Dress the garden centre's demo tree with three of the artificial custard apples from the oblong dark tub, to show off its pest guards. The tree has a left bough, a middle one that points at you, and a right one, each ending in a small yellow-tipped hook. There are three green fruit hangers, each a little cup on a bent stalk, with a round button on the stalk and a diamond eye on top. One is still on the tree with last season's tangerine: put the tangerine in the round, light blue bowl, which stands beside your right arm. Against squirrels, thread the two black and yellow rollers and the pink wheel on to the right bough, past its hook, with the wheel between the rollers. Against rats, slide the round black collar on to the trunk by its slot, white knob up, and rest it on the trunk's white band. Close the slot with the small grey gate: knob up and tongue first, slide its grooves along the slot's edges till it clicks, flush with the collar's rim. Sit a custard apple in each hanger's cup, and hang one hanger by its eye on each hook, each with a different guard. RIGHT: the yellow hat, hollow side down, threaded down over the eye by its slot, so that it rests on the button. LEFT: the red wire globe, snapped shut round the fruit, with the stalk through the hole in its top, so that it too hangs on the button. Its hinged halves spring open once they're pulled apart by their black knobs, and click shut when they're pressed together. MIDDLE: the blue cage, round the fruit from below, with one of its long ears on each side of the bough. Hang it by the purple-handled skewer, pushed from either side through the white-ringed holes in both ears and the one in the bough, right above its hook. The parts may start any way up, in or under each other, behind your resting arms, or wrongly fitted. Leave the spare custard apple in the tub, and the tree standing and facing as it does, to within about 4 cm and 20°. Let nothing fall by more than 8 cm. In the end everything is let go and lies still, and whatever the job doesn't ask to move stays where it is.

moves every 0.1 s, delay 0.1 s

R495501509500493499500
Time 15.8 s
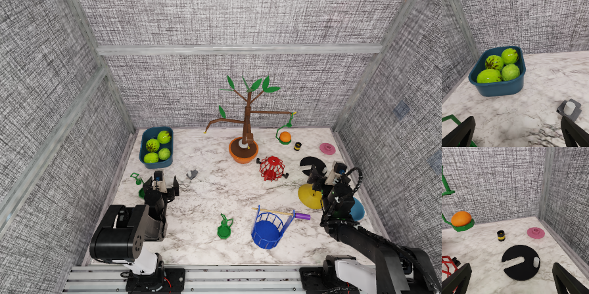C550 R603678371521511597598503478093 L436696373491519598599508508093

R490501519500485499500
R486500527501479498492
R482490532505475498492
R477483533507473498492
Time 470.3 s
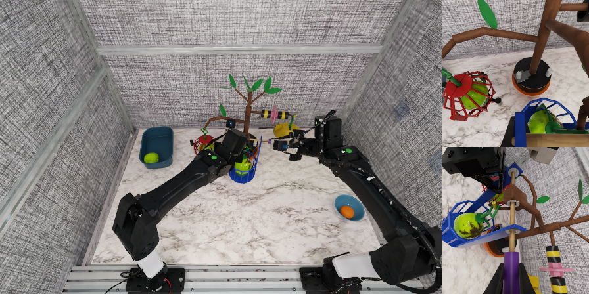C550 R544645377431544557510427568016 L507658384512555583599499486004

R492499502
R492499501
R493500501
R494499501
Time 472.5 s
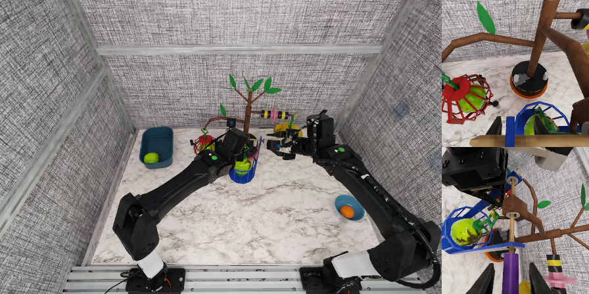C550 R540645378431544557509427568039 L509656385514552584599497486034

L496506498497500503500
L496505497497500503500
L496505498497500503500
L496506498497500503500
L496505497497500503500
L496506498497500503500
L496506498497500503500
L496506497497500503500
L496506497497500503500
L496506497497500503500
L496505498497500503500
L496506498497500503500
L496505498497500503500
L496505498497500503500
L496505498497500503500
L496505498498500503500
L496505498498500502500
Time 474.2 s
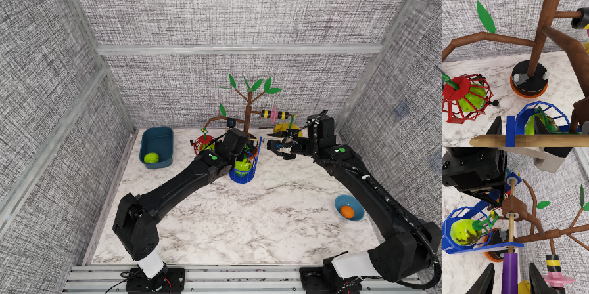C550 R540644377431544557509427567039 L508657385514553584599497486034

L497504498
L497504498
R505498496 L496500493
R510495492 L495497487
R515490487 L494492480
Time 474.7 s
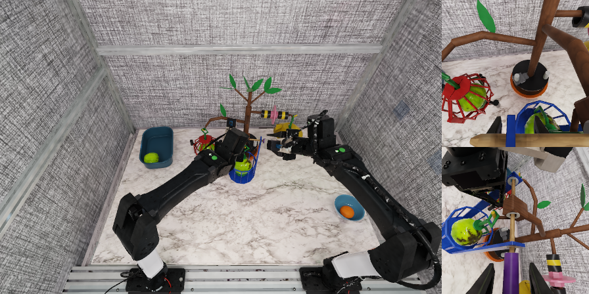C550 R541644377431545557509427568039 L508657384514553584599498485034

R518487484 L493488475
R522486479499499501500 L490484470
R525485476498498502500 L486484466498498503500
R529488475495502506500 L477487465499499504500
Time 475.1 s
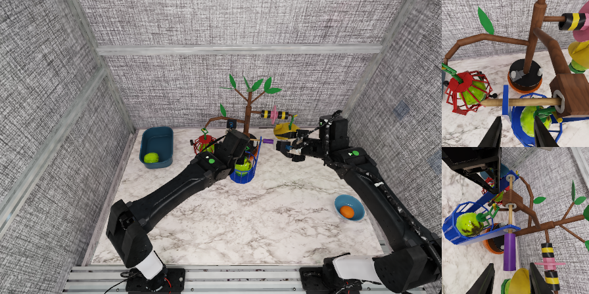C550 R549640372433544560511426567039 L509650376517553583598496483034

R530491474492506510500 L469488465500501503500
R520496479492505510500 L469495474500500503500
R516501483490506511500 L465503477501503504500
R514503488489508513500 L464509481502506505500
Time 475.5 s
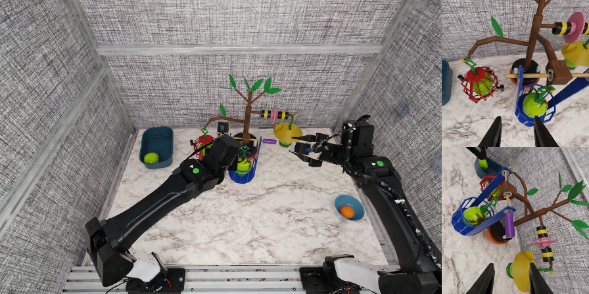C550 R558636365434541563522430568039 L501642366520549585598493481034

R515505490489509513500 L466514483502508506500
R516502489490510514500 L466504484504509504500
R516499490491509514500 L470500485505510502500
R515499491491509514500 L473502485505511502500
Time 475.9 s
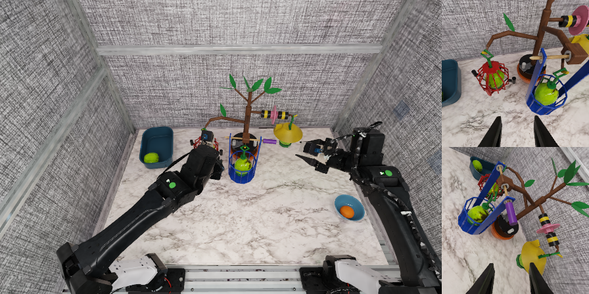C550 R565637361438540567537439570039 L488644360523547585597496476034

R509499494493506510500 L484505490503509503500
R506500495494504509500 L489506492502509503500
R506501496494504508500 L492508494502508504500
R507502496494504508500 L489510494501507504500
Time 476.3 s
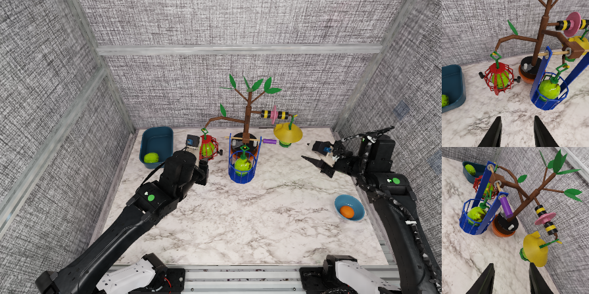C550 R568637359440538570547446570039 L482643356529543586595496470034

R506501496495503508500 L490507493501506503500
R504501496495502507500 L492505495501506502500
R503501497496502506500 L494508496500506503500
R502501497496502505500 L495511496500505503500
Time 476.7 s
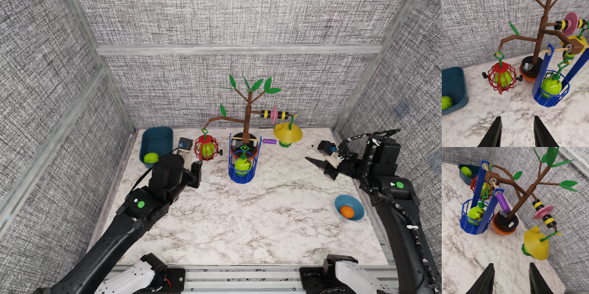C550 R571637358441537572553451569039 L477642354532540586594497467034

R502501497496502505500 L496511496500505503500
R503501498496502505500 L495510496500505503500
R503502499497501504500 L496508498500504503500
R501502500497500504500 L498508499500503503500
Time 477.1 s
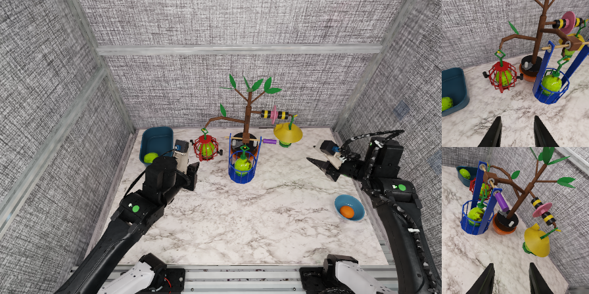C550 R572637357443537573556453568039 L475642353534539586593497464034

R499502500498499503500 L501510500499503503500
R498501500498499503500 L501511501498502503500
R499501500498499502500 L501511501498502503500
L500510502498501503500
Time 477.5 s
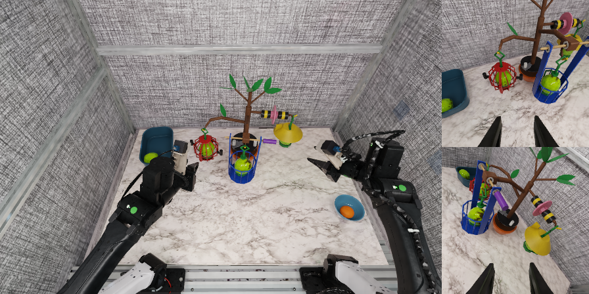C550 R572637357442537573557454568039 L475642353535539585593498463034

L500510502498501503500
L500510502499501503500
L500510502499501503500
L500510502498501503500
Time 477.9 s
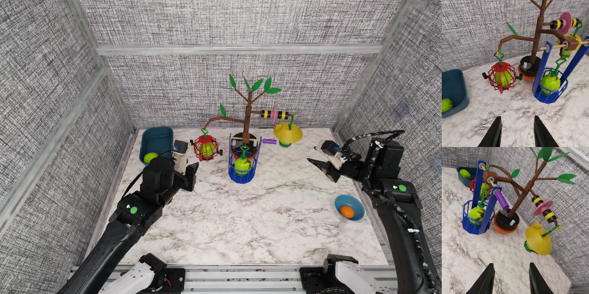C550 R572638357442538572557455569039 L475642353535539585593498463034

L500510502498501502500
L500510502
L500510502498501502500
L500510502499501503500
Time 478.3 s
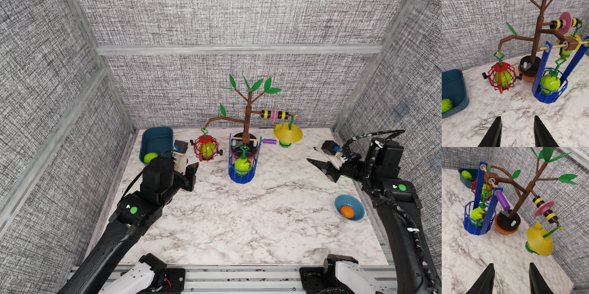C550 R572638357441538572557456570039 L475642353535539585593498463034

R500498501 L500510502499501503500
R500498500 L500509502
R500498500 L500507502
R500497500 L500506502
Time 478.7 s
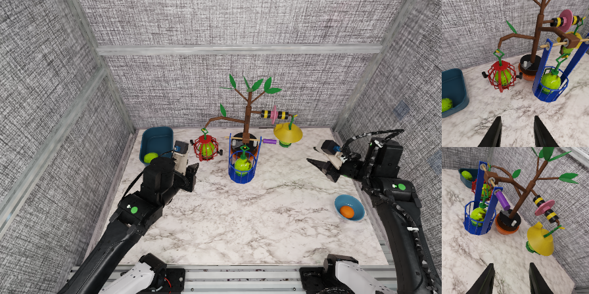C550 R572638357441538571557457570039 L475643353535540585593498462034

R500497500 L500506502
R500497500 L500506502
R500498500 L500506502
L500506502
L500505501
L501503501
hold
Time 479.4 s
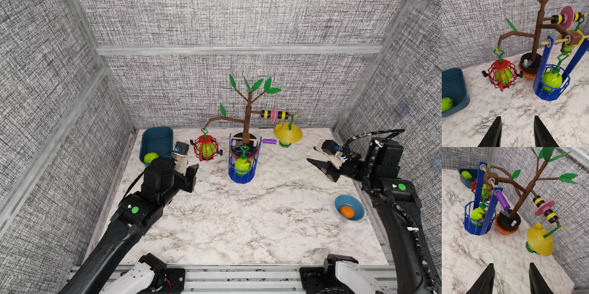C550 R572638357441538571557457570039 L475644353535541584592499462034

hold
hold
hold
hold
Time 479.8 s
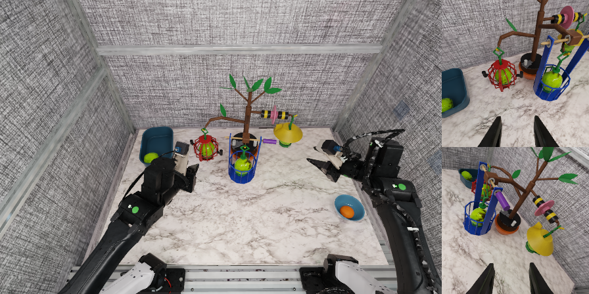C550 R572638357441538572557457570039 L475644353535541584592500462034

hold
hold
hold
hold
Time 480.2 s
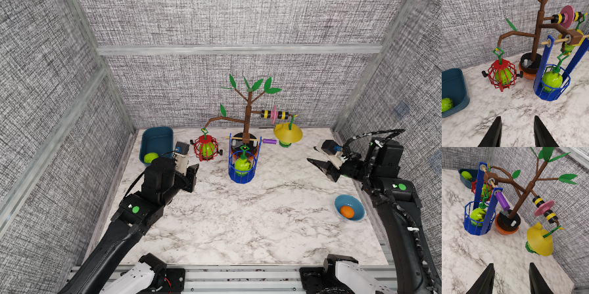C550 R572638357441538572557457570039 L475644353535541584592500462034

hold
hold
hold
hold
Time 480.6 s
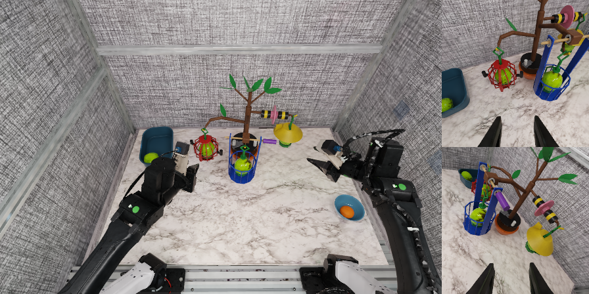C550 R572638357441538572557457570039 L475644353535541584592500462034

done
